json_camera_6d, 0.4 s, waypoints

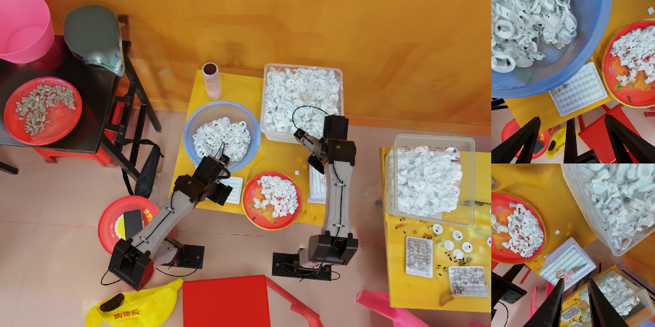R 245 -21 1075, 6 5 100, 64 -77 0, 34. L -104 77 1146, 18 3 98, 85 50 -18, 91. Camera 1238, 1 -30 -96
{"right": {"position": [0.245, -0.021, 1.075], "rotation": [-0.768, -0.636, 0.074, 0.637, -0.770, 0.000], "gripper": 0.034}, "left": {"position": [-0.104, 0.077, 1.146], "rotation": [0.493, -0.868, -0.065, 0.851, 0.496, -0.175], "gripper": 0.091}}

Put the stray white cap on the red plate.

{"right": {"position": [0.197, -0.011, 1.119], "rotation": [-0.991, 0.000, 0.134, 0.027, -0.980, 0.199], "gripper": 0.034}, "left": {"position": [-0.247, 0.107, 1.152], "rotation": [0.218, -0.976, 0.012, 0.972, 0.216, -0.090], "gripper": 0.092}}
